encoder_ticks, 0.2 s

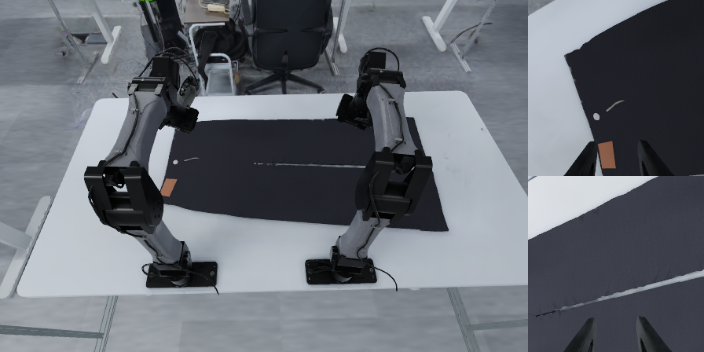R joints -8 97 97 -65 -3 15, 396 -272 210, 41 0 -91, -35 -92 -16, 37. L joints -2 94 94 -63 1 21, 392 217 217, 44 -2 -90, -35 -92 -16, 38. Camera -180 -11 834, 53 0 -85, -2 -100 -1
1957,3154,3153,1303,2017,2220,37,2024,3112,3113,1330,2057,2283,38

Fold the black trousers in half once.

1969,3212,3197,1348,2027,2314,36,2008,3172,3142,1383,2034,2350,36
